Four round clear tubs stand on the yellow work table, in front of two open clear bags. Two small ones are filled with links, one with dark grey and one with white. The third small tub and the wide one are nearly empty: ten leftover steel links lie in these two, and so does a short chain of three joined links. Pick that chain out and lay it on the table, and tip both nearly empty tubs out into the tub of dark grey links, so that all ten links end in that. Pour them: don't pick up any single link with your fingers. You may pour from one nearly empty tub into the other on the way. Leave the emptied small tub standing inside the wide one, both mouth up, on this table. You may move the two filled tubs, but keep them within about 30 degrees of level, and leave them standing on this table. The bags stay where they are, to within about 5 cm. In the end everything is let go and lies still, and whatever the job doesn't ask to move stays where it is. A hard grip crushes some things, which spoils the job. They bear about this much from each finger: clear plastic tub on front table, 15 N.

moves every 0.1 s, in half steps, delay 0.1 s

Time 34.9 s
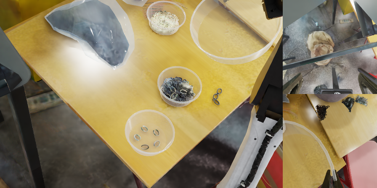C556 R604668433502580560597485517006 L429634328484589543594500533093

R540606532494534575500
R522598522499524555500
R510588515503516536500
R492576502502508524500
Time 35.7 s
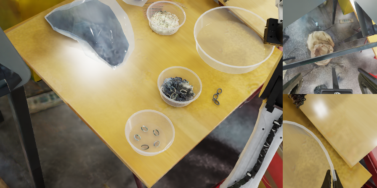C556 R611696437490581558599511500006 L429634328484589543594500533093

R487542495497500514500
R488536493497500514500
R485534489496500516500
R484528488496500516500
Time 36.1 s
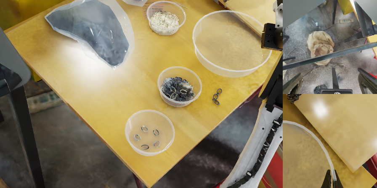C556 R611700437490580559599512501006 L429634328484589543594500533093

R486524488495500513500
R489522487493500512500
R489522487493500512500
R489520487493500512500
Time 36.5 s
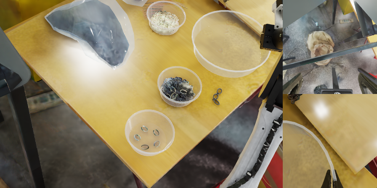C556 R610701437489580559599514501006 L429634328484589543594500533093

R489520487493500512500
R489520487494500510500
R492516486493500508500
R494510490494500506500
R496506491
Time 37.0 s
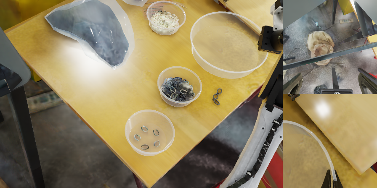C556 R609703436486581557599517501006 L429634328484589543594500533093

R497502496
hold
hold
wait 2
R500498500500500500535
